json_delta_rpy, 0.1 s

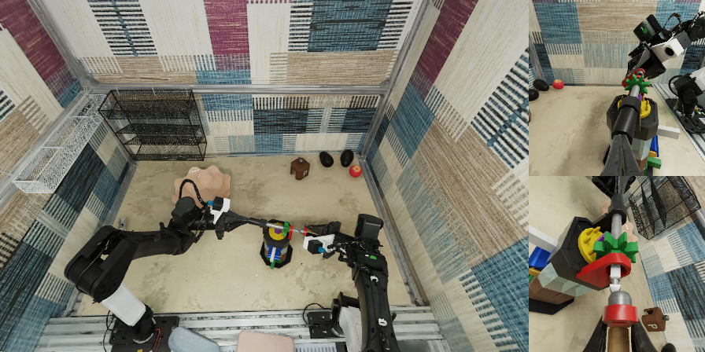R 230 -211 187, 56 76 -32, 66 -18 73, 21. L 266 -13 198, 0 -100 0, -100 0 0, 0. Camera -132 -73 893, 64 -1 -77, -3 -100 -1

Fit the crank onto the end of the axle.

{"right": {"position": {"x": -0.1, "y": 0.0, "z": -0.3}, "grip": 0.11}}
